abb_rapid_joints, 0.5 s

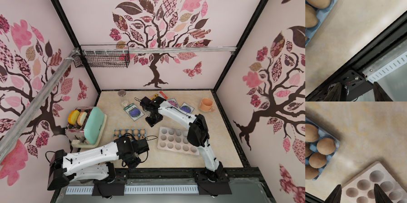R joints 49 128 122 -78 2 11, 300 40 131, 8 6 -99, 62 -78 0, 49. L joints -68 63 49 -76 1 -23, 54 165 120, -1 1 -100, -70 -71 0, 50. Camera -131 43 888, 64 0 -77, -1 -100 -1
T_ROB_R: MoveAbsJ [49.2,127.9,121.9,-78.0,1.5,11.2], vmax, fine, tool0;
T_ROB_R: g_MoveTo 48.7;
T_ROB_L: MoveAbsJ [-68.0,63.2,49.4,-76.0,0.9,-22.9], vmax, fine, tool0;
T_ROB_L: g_MoveTo 50.1;

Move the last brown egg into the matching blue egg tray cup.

T_ROB_R: MoveAbsJ [49.0,125.9,121.9,-78.1,1.3,11.0], vmax, fine, tool0;
T_ROB_R: g_MoveTo 49.3;
T_ROB_L: g_MoveTo 49.3;
